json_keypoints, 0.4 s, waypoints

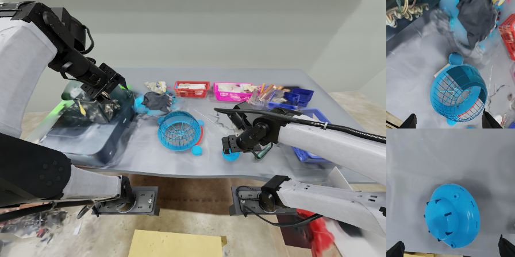R 186 -164 91, 26 3 -96, 12 -99 1, 91. L 298 279 277, 43 -12 -89, 68 -61 41, 60. Camera -76 17 564, 61 -1 -79, 0 -100 1
{"right": {"points": [154.0, -167.2, 206.3, 179.4, -108.9, 90.4, 192.2, -219.4, 91.0]}, "left": {"points": [246.4, 294.3, 384.9, 325.2, 255.1, 293.9, 270.4, 303.7, 261.0]}}

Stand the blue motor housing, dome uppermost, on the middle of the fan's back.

{"right": {"points": [167.5, -160.7, 148.2, 195.4, -103.9, 31.9, 202.1, -215.5, 32.8]}, "left": {"points": [246.3, 294.4, 384.9, 324.9, 255.1, 293.9, 270.3, 303.8, 261.0]}}
